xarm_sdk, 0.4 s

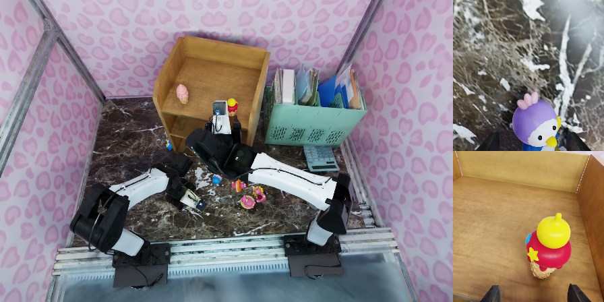R 333 -19 348, 95 -17 -26, -15 -98 11, 52. L 192 148 21, -6 -17 -98, -82 57 -5, 53. Camera -110 2 972, 47 -2 -88, -6 -100 -1
right.set_servo_cartesian([332.9, -19.3, 348.3, 157.0, -73.5, 13.5])
right.set_gripper_position(485)
left.set_servo_cartesian([191.8, 148.1, 21.1, -177.1, -10.2, -125.3])
left.set_gripper_position(492)

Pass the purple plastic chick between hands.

right.set_servo_cartesian([280.8, -24.6, 394.8, 167.6, -78.2, 0.4])
right.set_gripper_position(488)
left.set_servo_cartesian([186.3, 149.5, 18.1, -178.1, -10.6, -125.0])
left.set_gripper_position(482)
